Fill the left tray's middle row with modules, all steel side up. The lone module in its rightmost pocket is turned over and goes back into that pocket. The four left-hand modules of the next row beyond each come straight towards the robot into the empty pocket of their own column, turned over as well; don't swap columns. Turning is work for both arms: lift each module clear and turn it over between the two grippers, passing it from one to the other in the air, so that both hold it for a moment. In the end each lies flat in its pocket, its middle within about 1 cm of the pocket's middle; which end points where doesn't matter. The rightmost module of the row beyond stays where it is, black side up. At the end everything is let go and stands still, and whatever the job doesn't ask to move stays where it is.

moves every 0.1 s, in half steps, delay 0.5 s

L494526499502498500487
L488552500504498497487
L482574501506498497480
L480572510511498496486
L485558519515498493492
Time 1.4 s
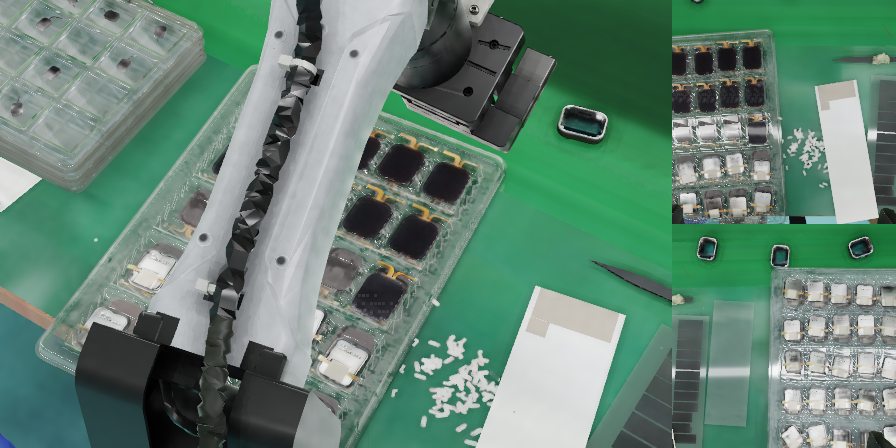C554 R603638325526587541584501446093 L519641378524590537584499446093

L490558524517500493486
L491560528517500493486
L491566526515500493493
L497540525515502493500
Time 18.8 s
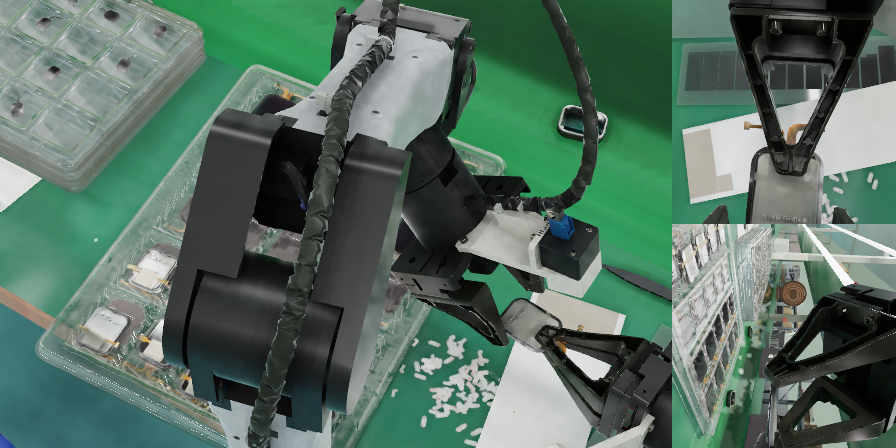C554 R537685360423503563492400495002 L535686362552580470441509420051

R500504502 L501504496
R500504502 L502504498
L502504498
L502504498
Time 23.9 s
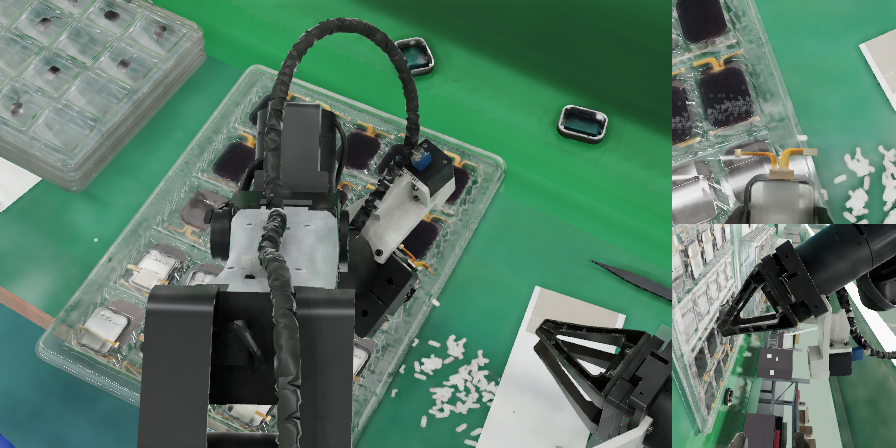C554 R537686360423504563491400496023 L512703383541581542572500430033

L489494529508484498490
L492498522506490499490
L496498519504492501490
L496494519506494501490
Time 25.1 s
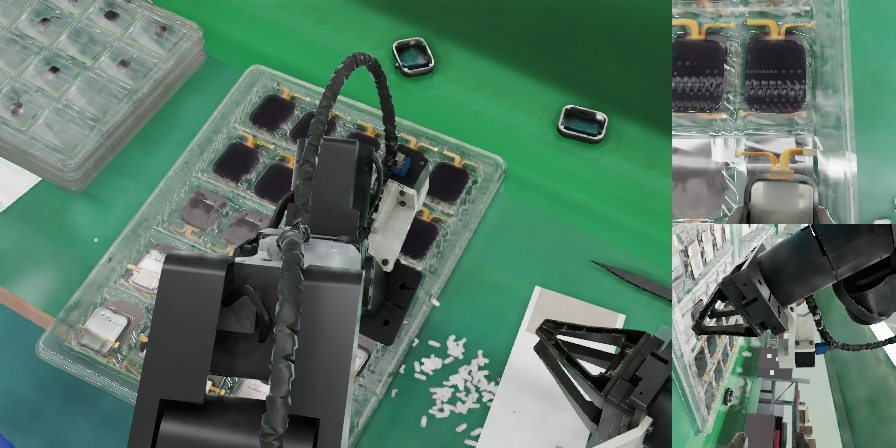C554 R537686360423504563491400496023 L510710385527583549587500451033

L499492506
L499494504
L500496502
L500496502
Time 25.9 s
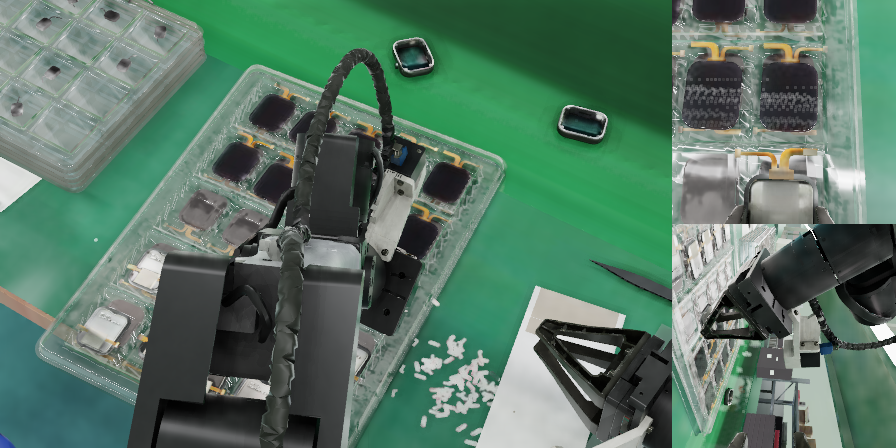C554 R537686360423504563491400496023 L509708388527580553588501453033

L498528490488502502490
L498536488484502503490
L498528490488502502490
L500522492490502502490
L499512496494502501514
L496508499496502501510
L496502501498502500507
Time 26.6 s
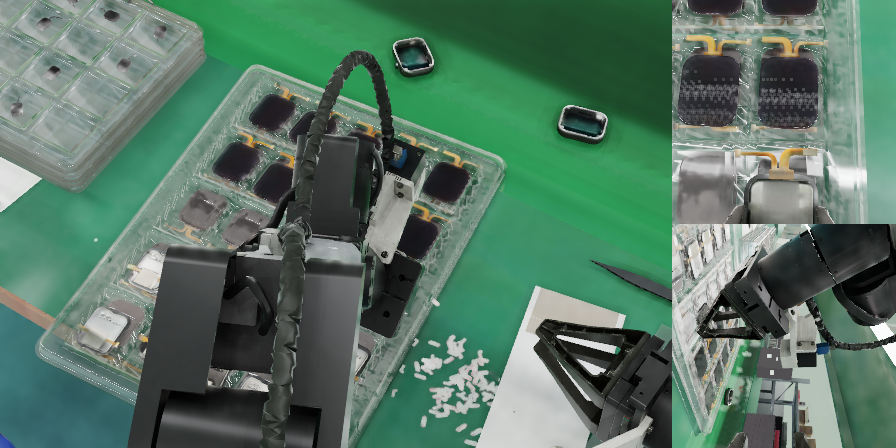C554 R537686360423504563491400496023 L509710387526582551588500453033

L500498500500504500500
L502480508506504499500
L501460514514504497500
L503448534512504498500
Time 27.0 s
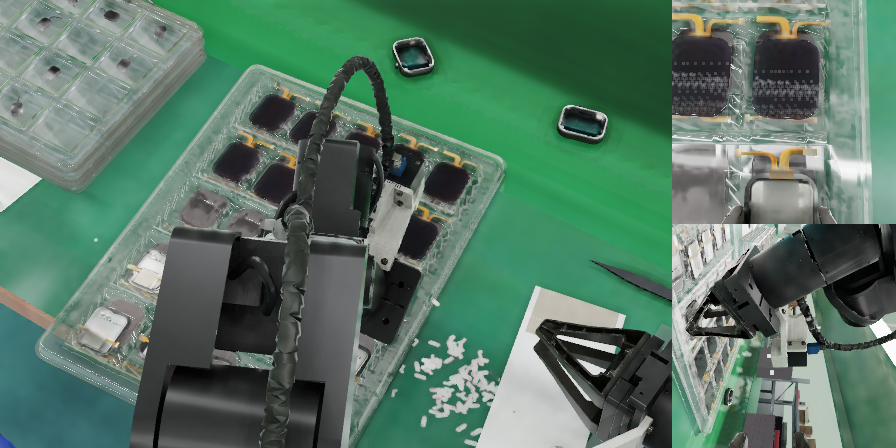C554 R537686360423504563491400496023 L509712387526583549589500454044

L504446552506506499500
L501468569498506500500
L498494564492506502500
L495518548486506501500
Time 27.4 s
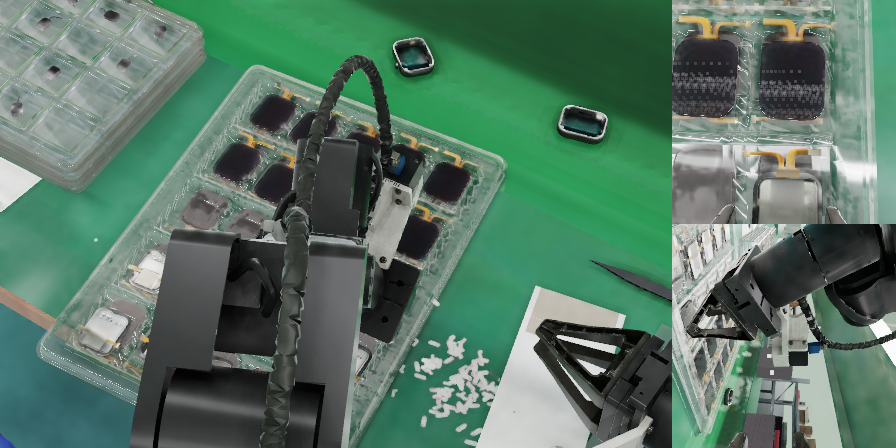C554 R537686360423504563491400496024 L509710388526582551589501454044

L496522533488508500500
L498514521492508500500
L499518515494508501500
L500524510494506501500
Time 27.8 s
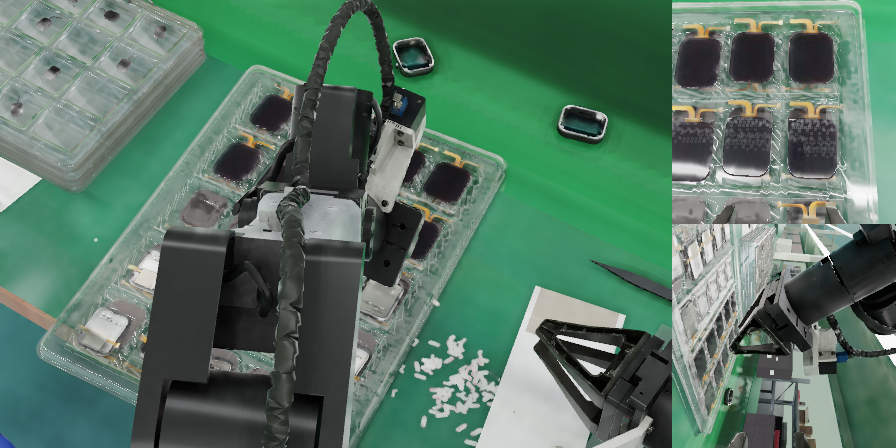C554 R537686360423504563491400496024 L509701400526578557589503454044

L500528510492506500500
L498524513494506499500
L499518516
L500516518
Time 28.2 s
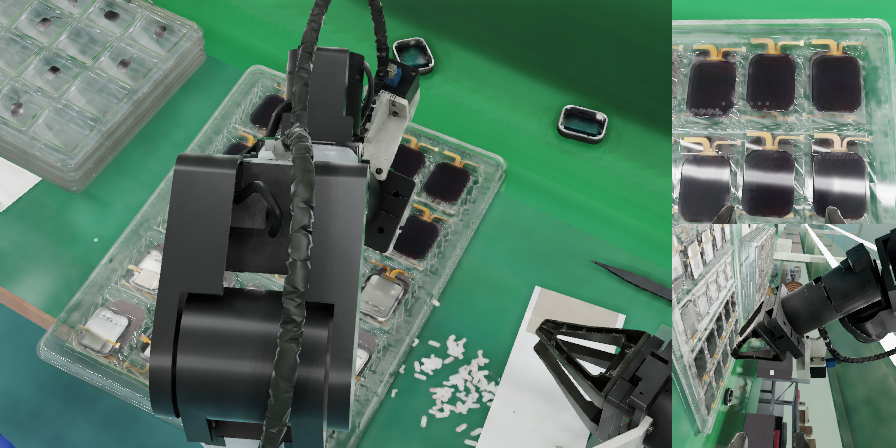C554 R537686360423504563491400496024 L509703405527580554588502453043

L500518518
L499516516
L500510512
L502504510
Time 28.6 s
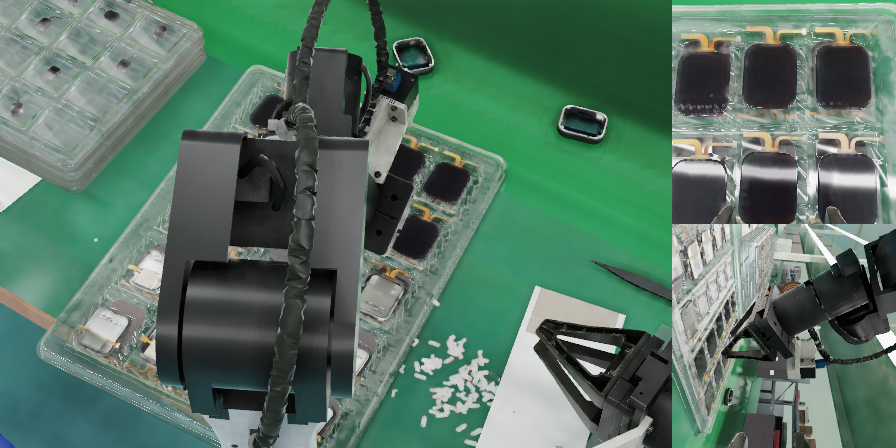C554 R537686360423504563491400496024 L508707406527582551588501452043

L502502508
L501504506
L501504506
L501504504
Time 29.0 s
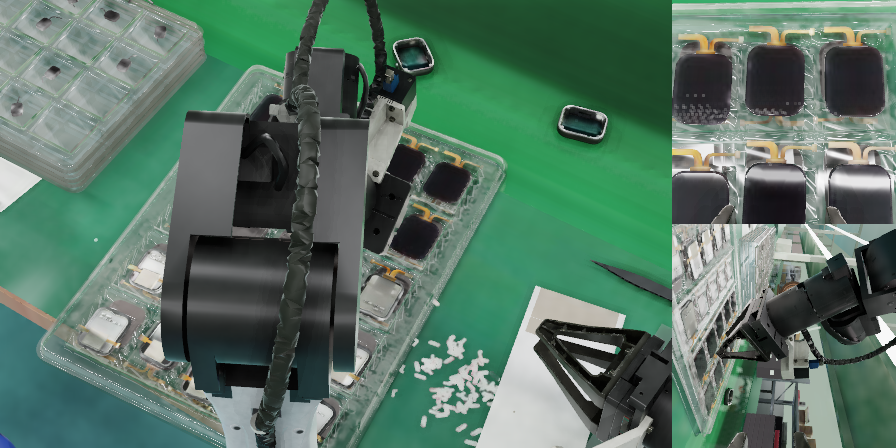C554 R537686360423504563491400496024 L508709407527582550588501452043

L500504502
hold
hold
hold
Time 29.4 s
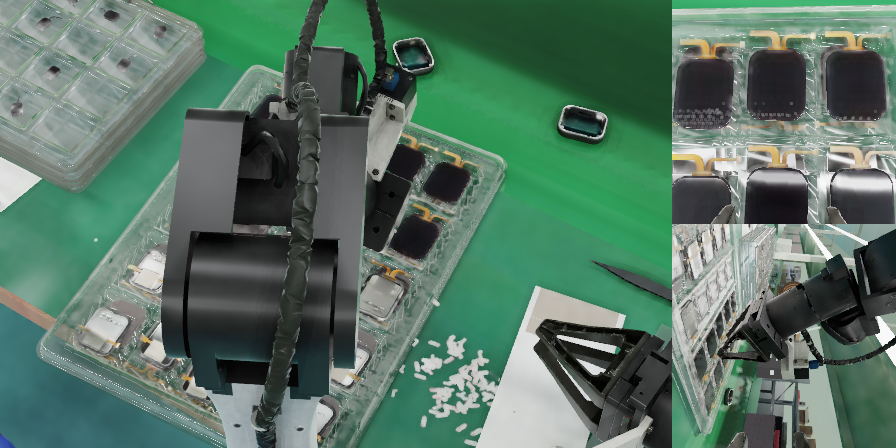C554 R537686360423504563491400496024 L508709408527582551587501451043

hold
L498510498496500501500
L497520494494500501500
L498524492492500502500
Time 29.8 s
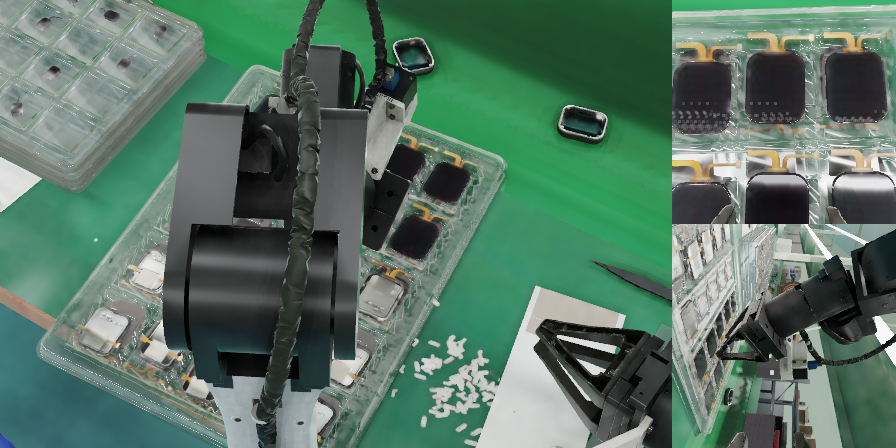C554 R537686360423504563491400496024 L508709408528582550587501450043

L498524490492500502500
L498518492494500501500
L498516492494500501500
L499512494
L499512494
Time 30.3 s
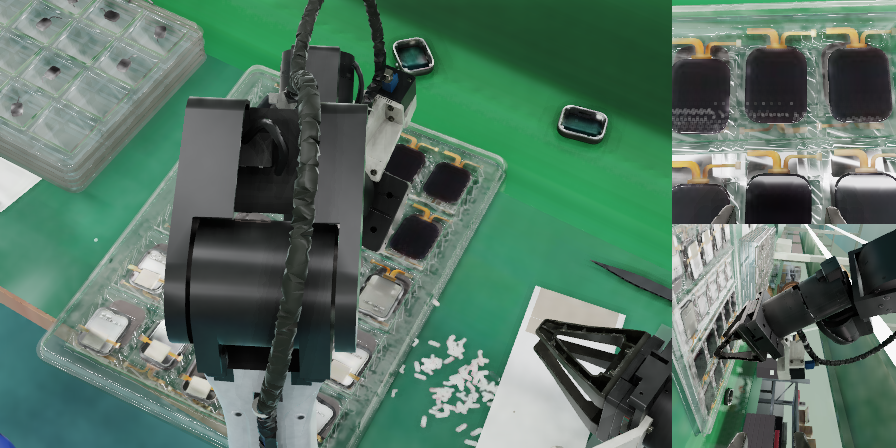C554 R537686360423504563491400496024 L508711408528583548587500450043

L498512492496498501481
L500512492494498501481
L500510490494500501490
L500506490496498501492
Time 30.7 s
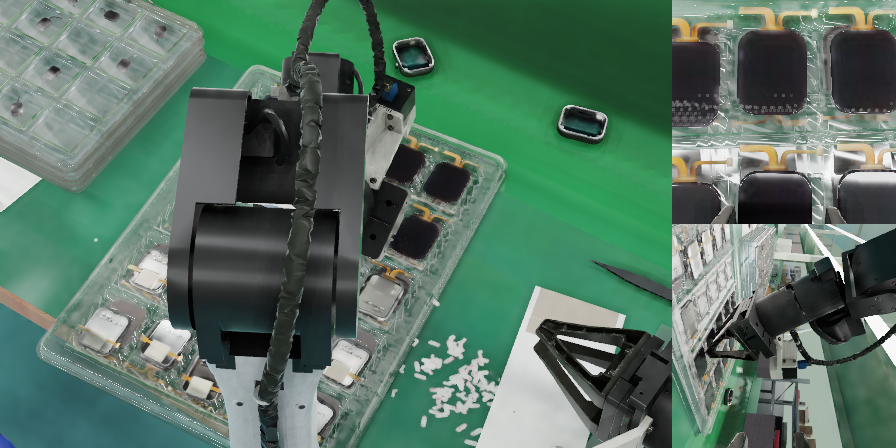C554 R537686360423504563491400496024 L508713408528584547586499450043

L499490494500498500492
L500474498506500499492
L500458502510500500490
L501440506516498499490
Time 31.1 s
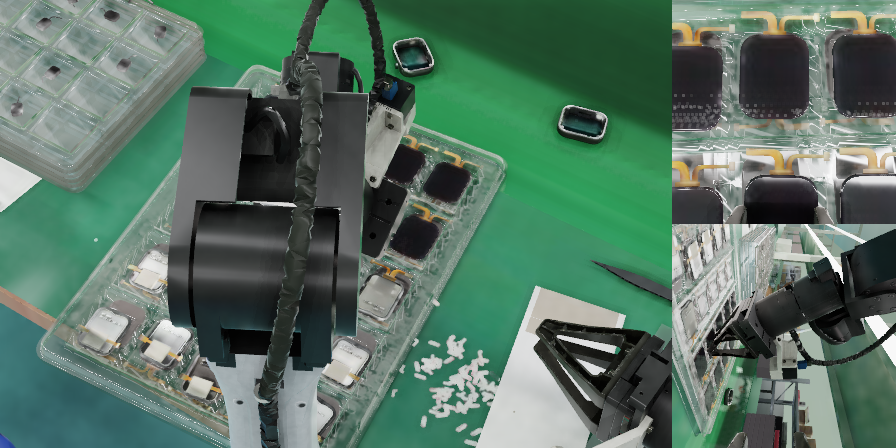C554 R537686360423504563491400496024 L508713408528583547586499450033

L504432499514516499490
L506432489508532500490
L513438473502546502490
L520444457500554502490
L531454439498558502490
L533462428498560502490
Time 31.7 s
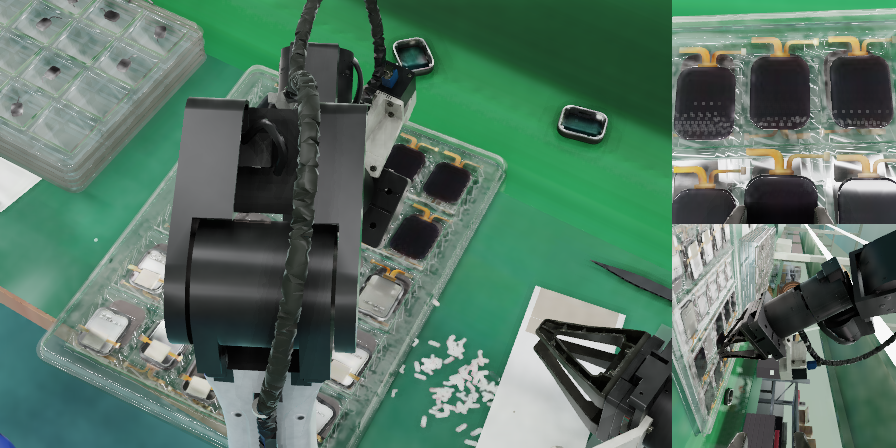C554 R537686360423504563491400496024 L508705410530580552585503447033

L534466424498562500490
L534468424498562500490
L534470424498562500490
L538470421498562500490
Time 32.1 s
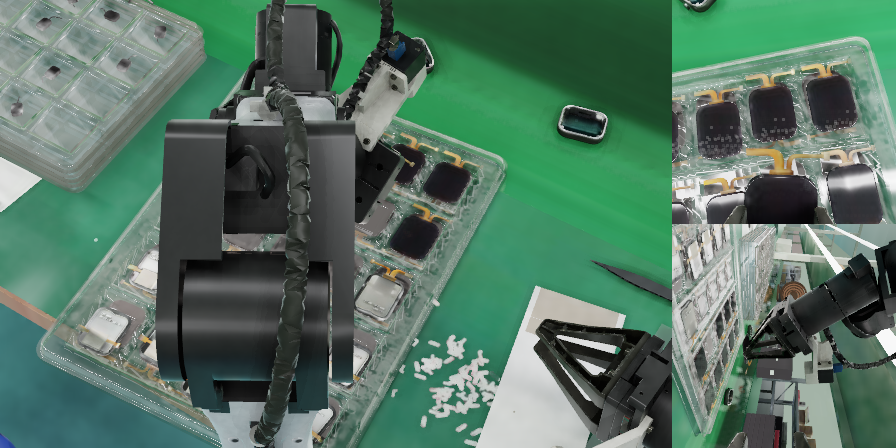C554 R537686360423504563491400496024 L509698408539579548573505432033

L537472417498562500490
L537474415498562500490
L538476413498562498490
L540476413498562498490
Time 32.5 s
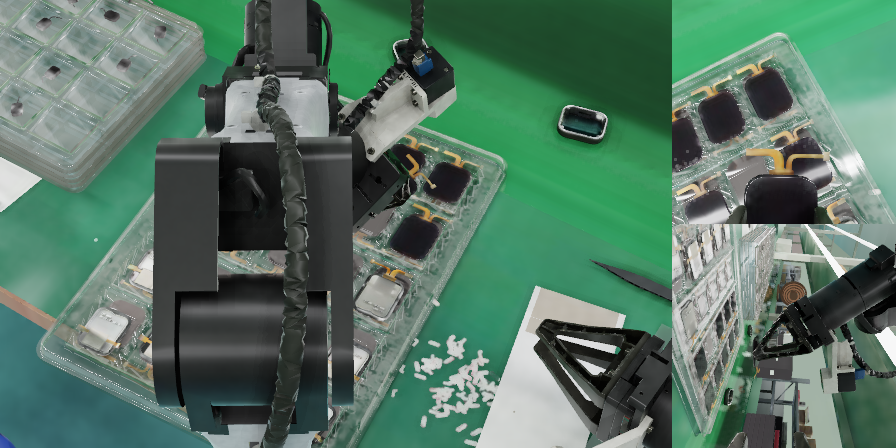C554 R537686360423504563491400496024 L513693400550579535550506414033

L544478410498562498490
L544478410496562499490
L540480411496562499490
L538482413494558499490
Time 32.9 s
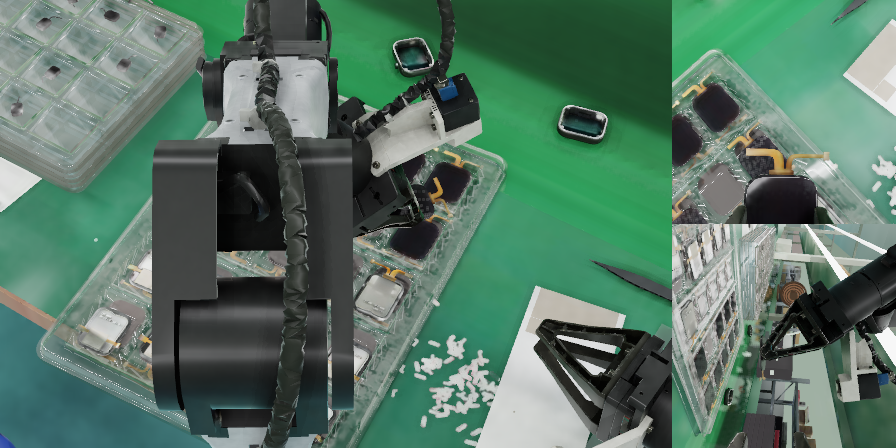C554 R537686360423504563491400496024 L516691392556580521525508403033

L529488427491544498490
L525492430489538498490
L522494435489534498490
L523494439489534498490
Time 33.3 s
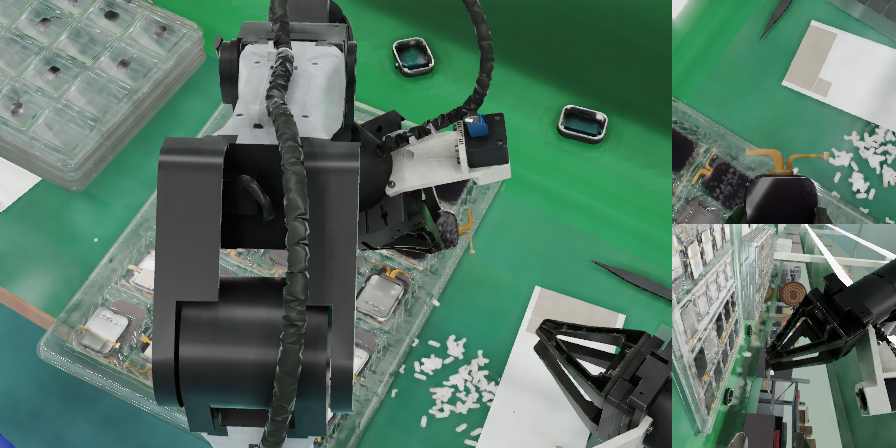C554 R537686360423504563491400496024 L522688383559581504492512401033

L520494443489530498490
L516496448488526500490
L515496450488526500490
L515496450488526500490
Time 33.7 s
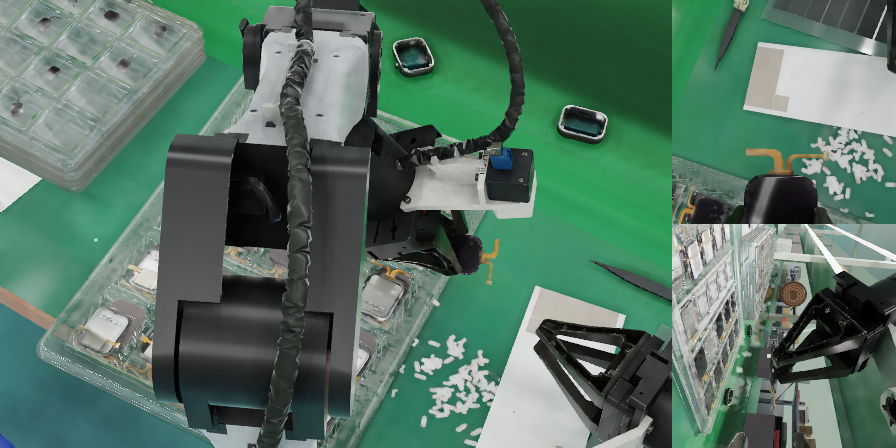C554 R537686360423504563491400496024 L525687377559581496475513404033

L513498451488526502490
L511498451486524503490
L506498458486518503490
L501500463486510503490
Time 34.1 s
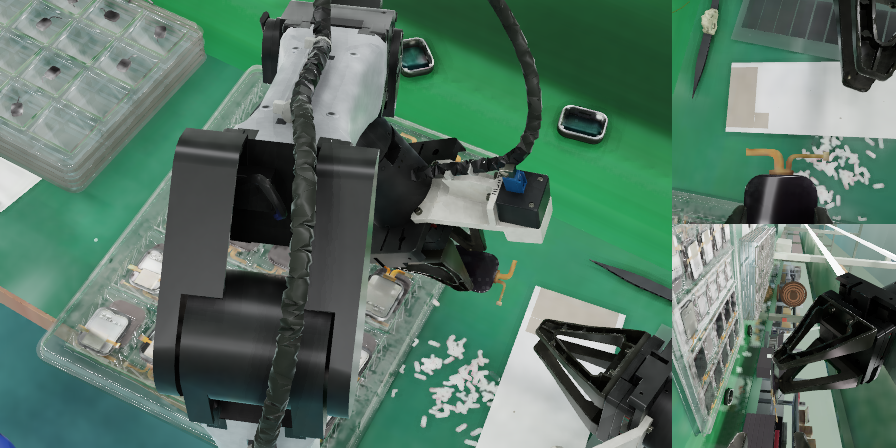C554 R537686360423504563491400496024 L527686374558581488462514408033

L497500466486506503490
L497498466486504503490
L497500466486504503490
L498500468487502505490
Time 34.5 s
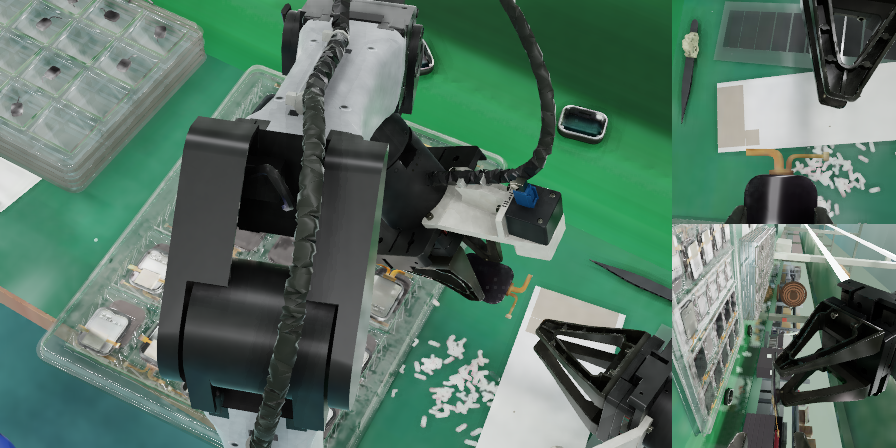C554 R537686360423504563491400496024 L529686372557581483453515413033

L499500472487502505490
L500500478491502504490
L497500484492500502490
L497500493
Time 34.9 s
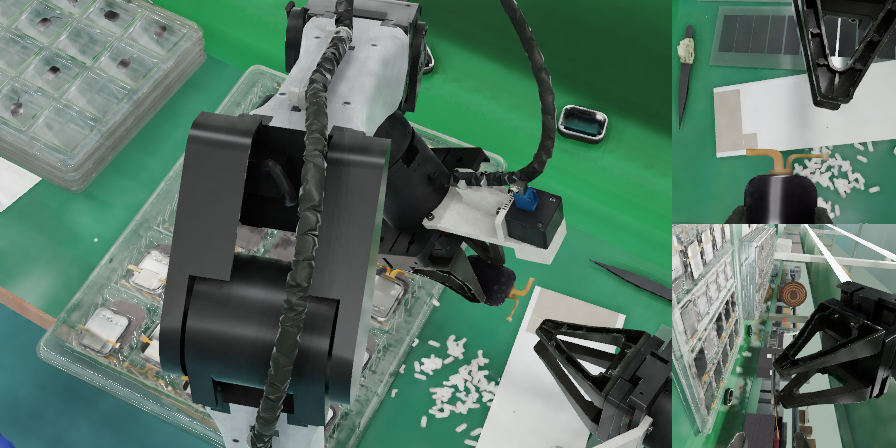C554 R537686360423504563491400496024 L529686371556581481451514414033

L497502496
hold
hold
hold
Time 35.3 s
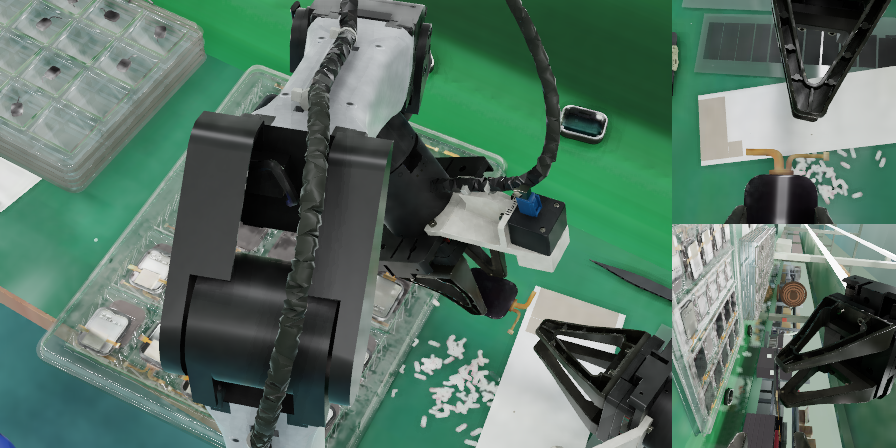C554 R537686360423504563491400496024 L529685368555580477450510414033

L513502491500506500490
L523502483500512500490
L535502473500518500490
L541502468500522500490
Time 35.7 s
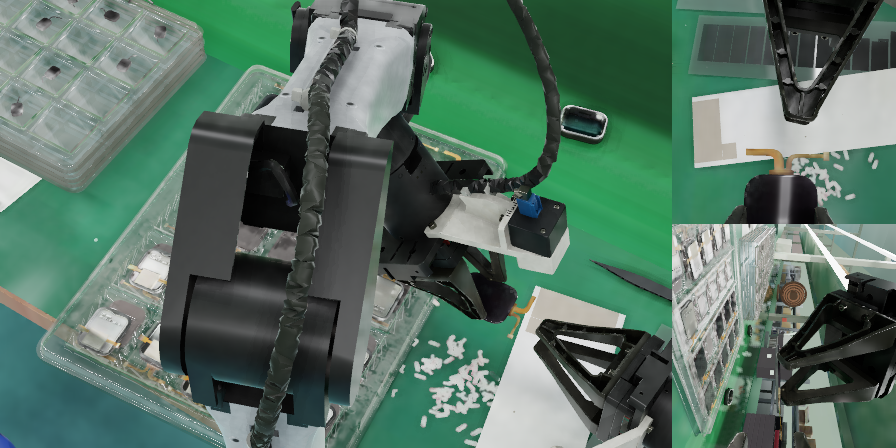C554 R537686360423504563491400496024 L529685367555580476450509414033

L535502471500520500490
L528502476502516500490
R500500498500500500476 L516502487500508500490
R500500500500500500476 L507502493
R500500498500500500492
L502500500
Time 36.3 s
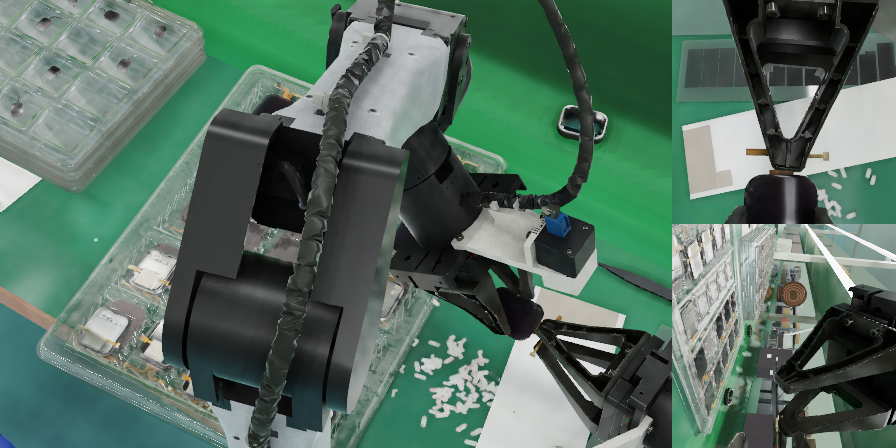C554 R537686360423504563491400496024 L535685362552580469440509421033

hold
L500500502
hold
hold
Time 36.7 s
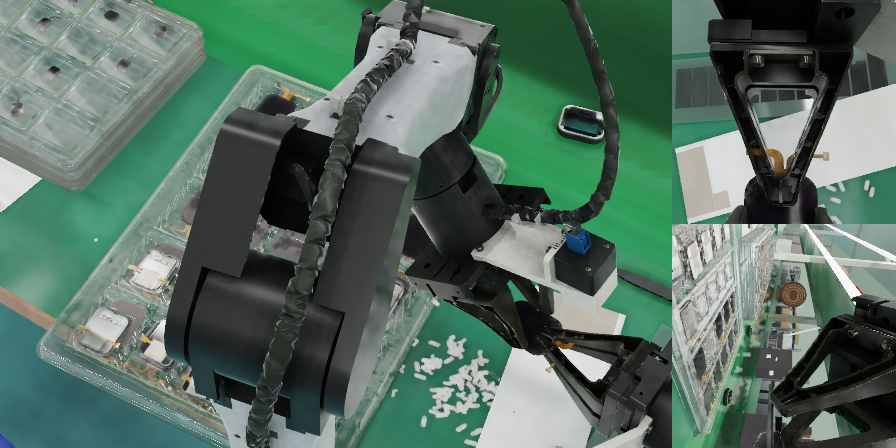C554 R537686360423504563491400496002 L537685360550580468437508423033

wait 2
L497500505502498500519
L497500507502496500519
R500500500468500527499 L488500512502492500514
R500500502439502551499 L481500520502488500500
R500500502407504575499 L474500525502484500500
R500502502385504592499 L473500528502484500500
R500502502375504602499 L472500526502484500500
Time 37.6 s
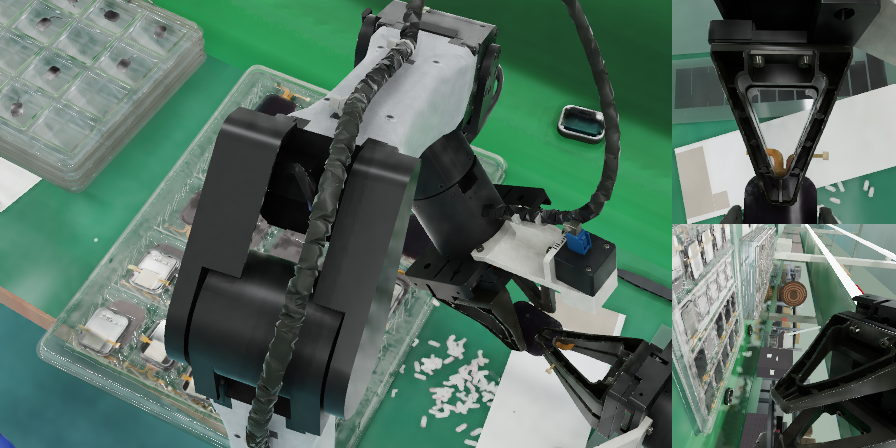C554 R537686360423504563491400496002 L537686360550580467437508423050

R500502502368506607499 L472500526502484500500
R500502502364506608499 L481500518502488500500
R500504502363506610499 L490500512502494500500
R500504502363506610499 L497500507
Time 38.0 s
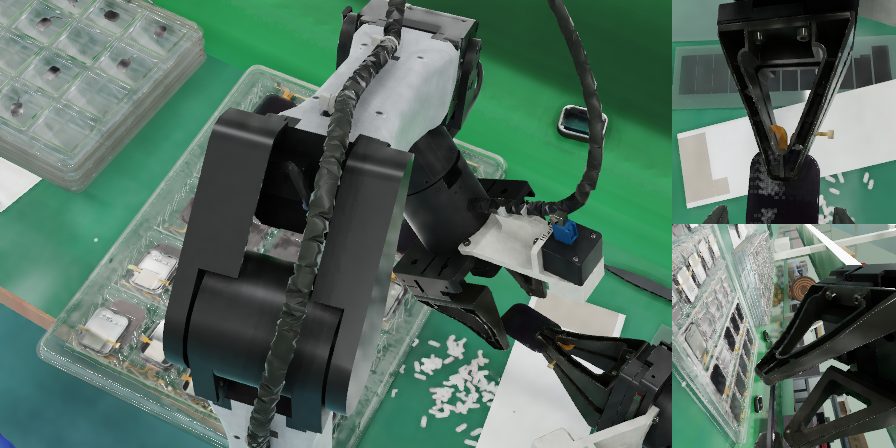C554 R537685360423504563519406529002 L534686363552580471442508419051

R500504502363506610499 L497500507
R500504500363504610499 L497500507
R500504502363504610499 L497500507
R500504502363506610499 L506500499502504500500
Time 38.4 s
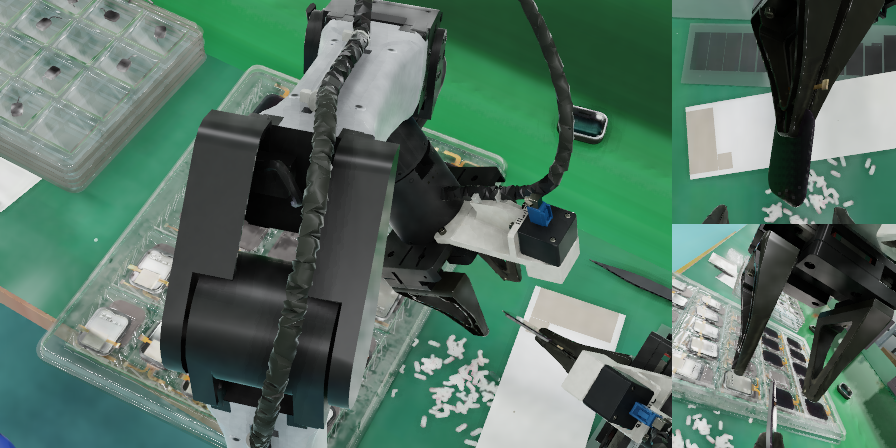C554 R537685360423504563557459572002 L531686366554580474447508416051

R500504502363506610499 L515500491502510500500
R500504502382504594499 L524502485502512500500
R500504502405504576499 L525502483502514500500
R500504502426502559499 L523502483502512500500
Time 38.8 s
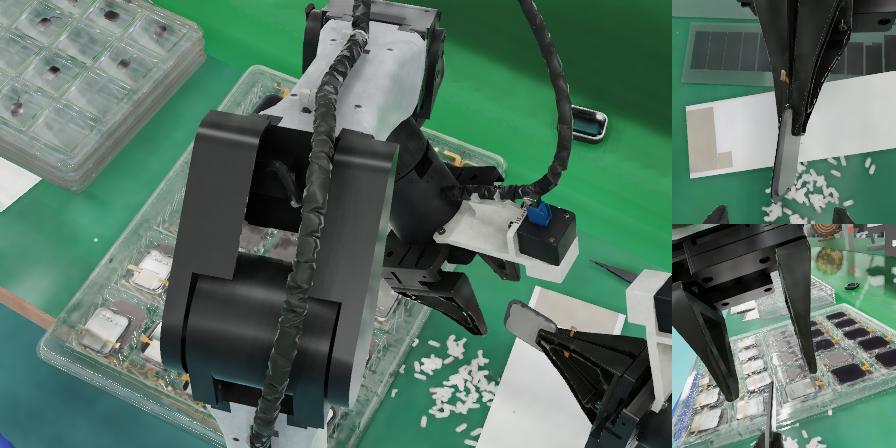C554 R537685360423504563559540570002 L530686366554580474447508415051

R500502502444502546499 L518502486500508500500
R500502502463502530499 L518504486500508500500
R500502502479500516499 L518502486500510500500
R500502502489500508499 L519502484500510500500
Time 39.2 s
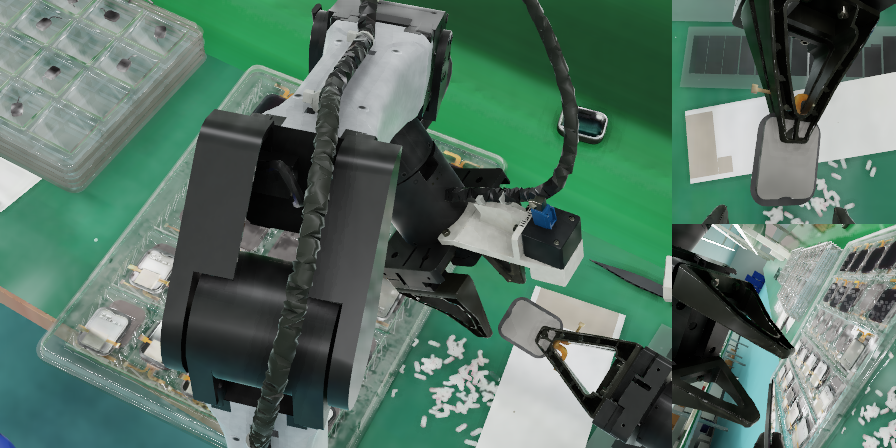C554 R537686360423504563524594524002 L533686364553580472444509418051

L516502487500508500500
L511502492
L505502495
L504502497
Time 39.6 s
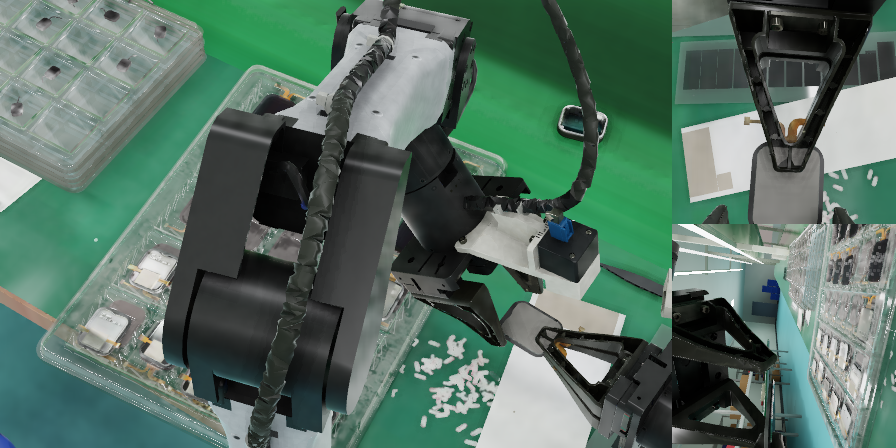C554 R537686360423504563510599506002 L535686363552580470440509420051

L504502497
L504502497
L504502497
L504502497
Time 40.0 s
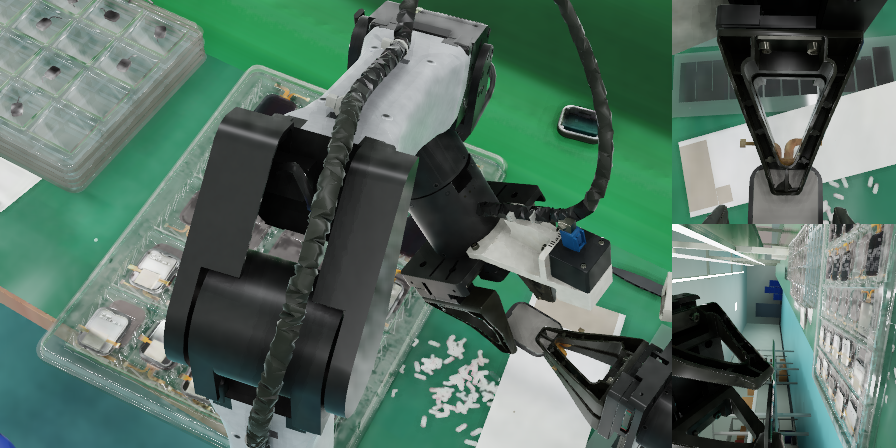C554 R537686360423504563508600503002 L536686362551580469438509422051

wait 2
L497502496498500500474
L497504494498500500474
L497504496498500500485
L498502498500500500492
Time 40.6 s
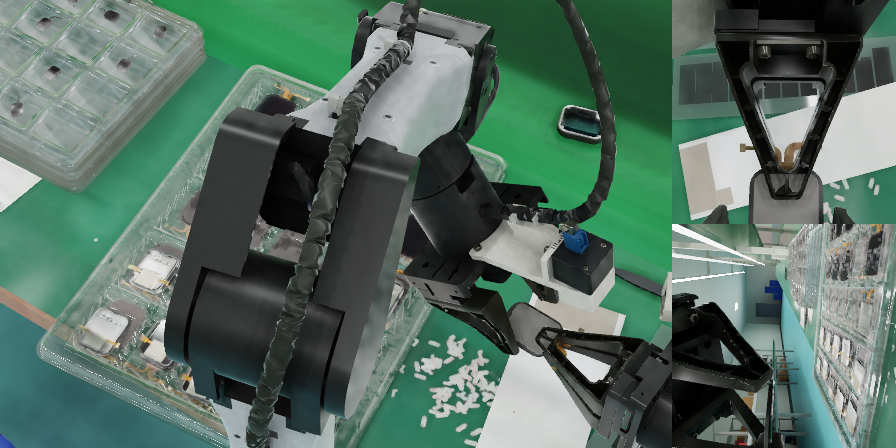C554 R537686360423504563508600503002 L537686361551580469437509423051

R500500498502498500523 L497502496500500500492
R500500498502498500523 L497502496500500500492
R500498498502500500516 L494500501500498500490
R500498500 L490496510502494500490
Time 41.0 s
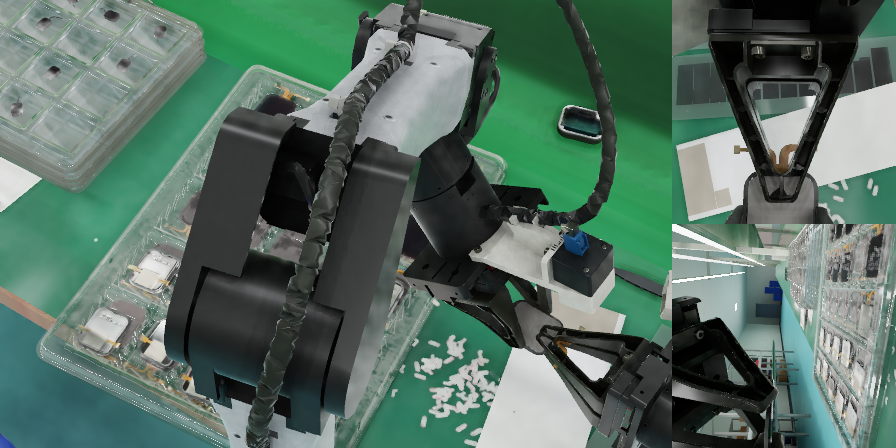C554 R537686360423504564508600503002 L537686361550580469437509423033

L478496521502488500490
L467496531502482500490
L460496536502468498490
L460496536502460498490
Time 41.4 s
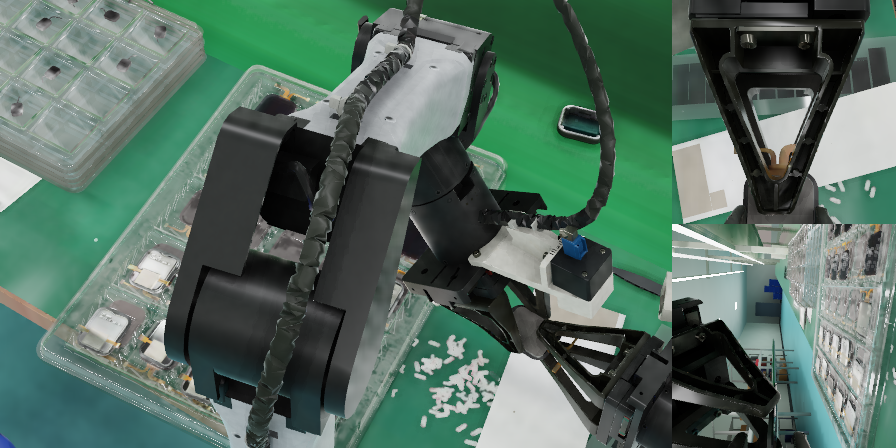C554 R537686360422505563508600503024 L536687360550580468437508422033

L460496534502452498490
L464490537503448495490
L465488541505446495490
L468490543503446493490
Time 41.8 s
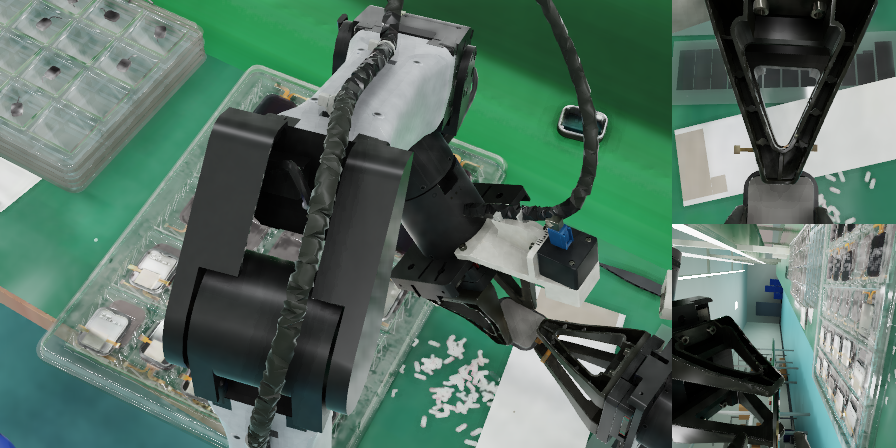C554 R537686360422504563509600505024 L531688364553580473446507416033

L466492545503444493490
L466492547505444493490
L466494547505444493490
L467492549507444493490
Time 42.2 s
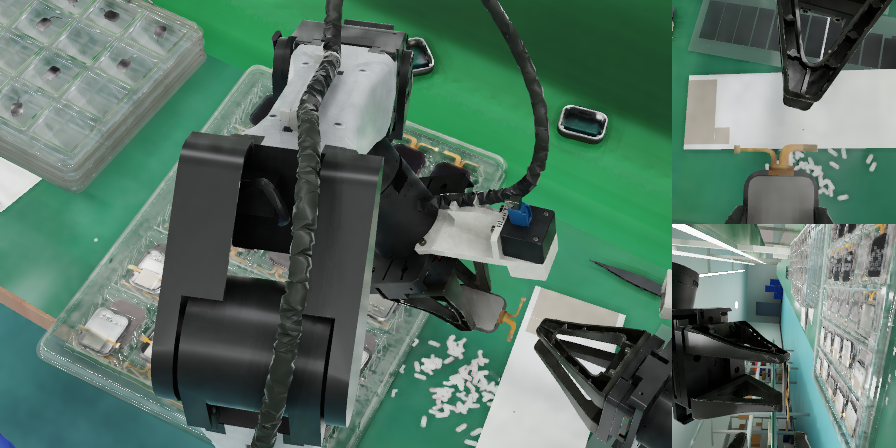C554 R537686360422504563509600505024 L525689368557581485466507406033

L465494552507444493490
L463494552507444495490
L462494554507442495490
L460496555507442497490
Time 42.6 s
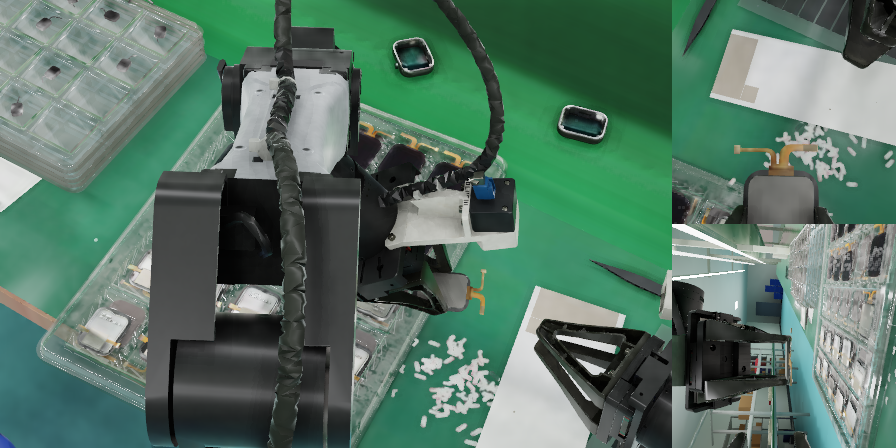C554 R537686360422504563509600504024 L519690373560580502496505400033

L458500555507442497490
L454502558508442498490
L452504558508440500490
L453504560511440502490
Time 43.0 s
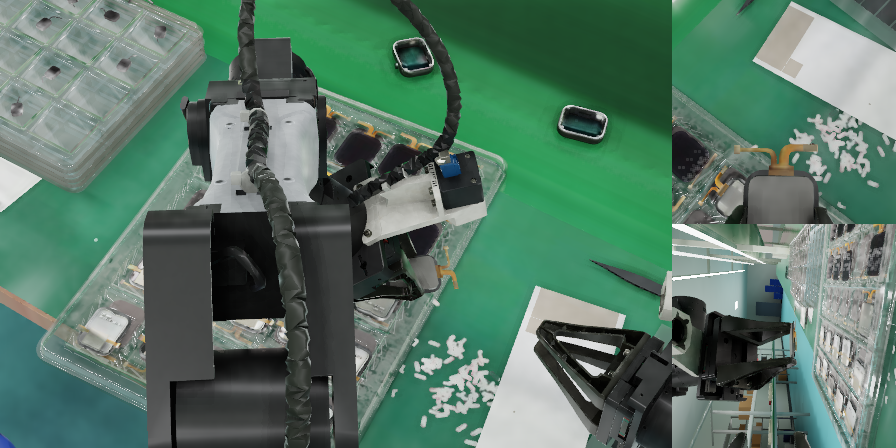C554 R537686360422504563509600504024 L514692378559579515520504402033

L453506560511438502490
L451506562513438502490
L451510562513436502490
L453510562515438503490
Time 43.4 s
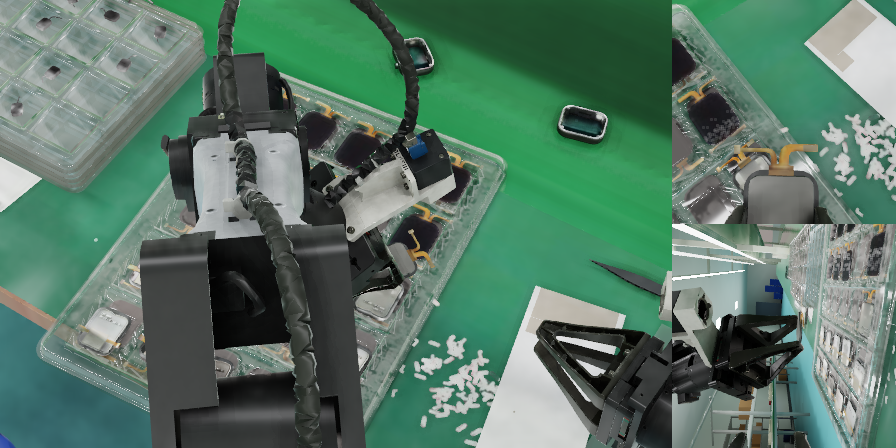C554 R537686360422504563509600504024 L509695382554579528545501411033

L462498554515452503490
L469498551517456503490
L475498548517460503490
L479504541515462503490
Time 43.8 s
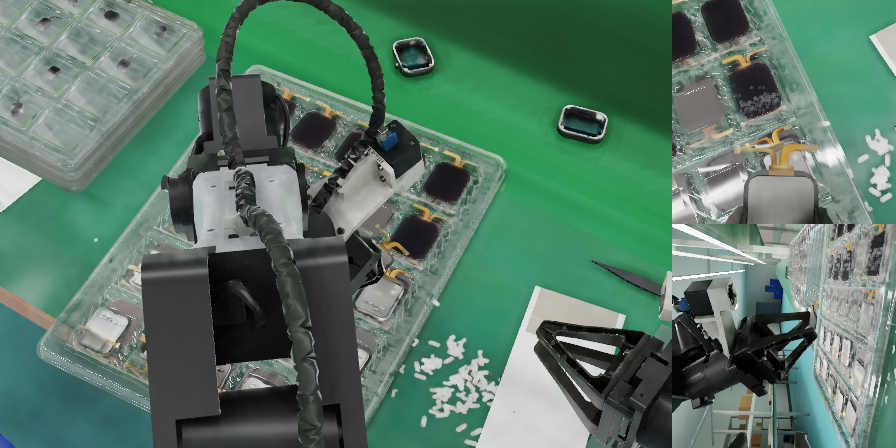C554 R537686360422504563509600504024 L505700386544580540567500426033

L481498538513470504490
L483494538513478504490
L486496531509486504490
L488500525507490503490
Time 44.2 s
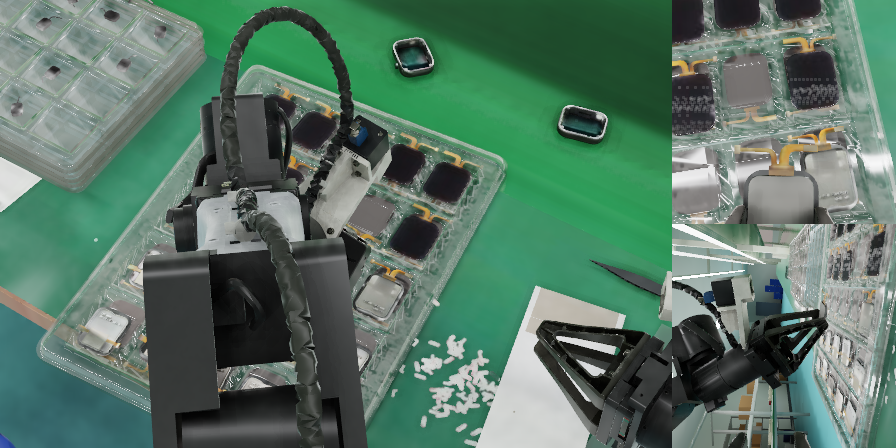C554 R537686360422504563508600504024 L501704389534581549582500442033

L492502520505494503490
L491502518505494503490
L492496520507496505490
L492490522509496504490
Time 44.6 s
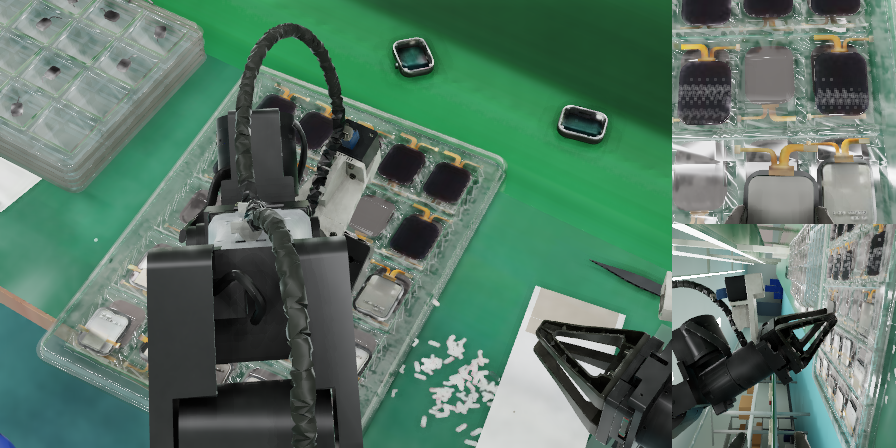C554 R537686359422504563508600504024 L500707391528581551587500451033

L492488522511496504490
L492486522511496504490
L492486522511496504490
L492486522511496504490
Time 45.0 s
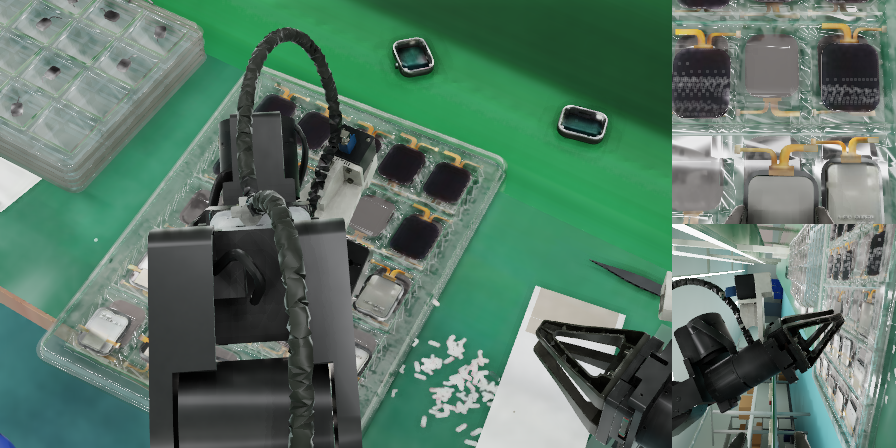C554 R537686359422504563508600504024 L500709390528583549588499452033

L494488520509498504490
L497490515507498503490
L498492511
L499494506
L499496504
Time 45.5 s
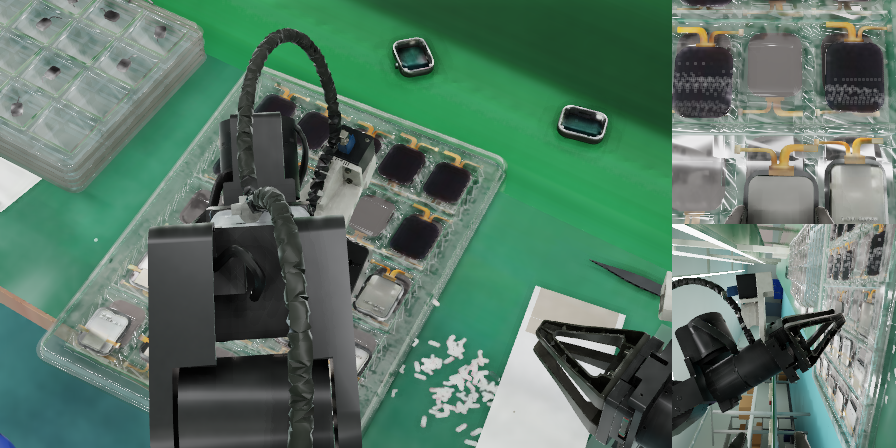C554 R537686359422504563508600504024 L499709391527582550588500453033

L501496504
L500496502
L500496502
L500496502
